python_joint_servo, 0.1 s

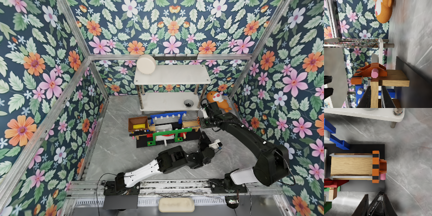R joints 20 82 65 -43 5 11, 342 -201 166, 48 7 -87, 14 -99 -1, 21. L joints -73 155 99 58 -67 91, 312 -216 75, 99 -13 1, 1 -1 -100, 17. Camera -125 84 908, 63 -1 -78, -2 -100 0
right.servo_j([0.354, 1.431, 1.134, -0.756, 0.091, 0.193])
right.gripper.move(0.021)
left.servo_j([-1.282, 2.712, 1.728, 1.016, -1.165, 1.588])
left.gripper.move(0.017)

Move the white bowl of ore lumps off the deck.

left.servo_j([-1.288, 2.675, 1.683, 0.994, -1.163, 1.585])
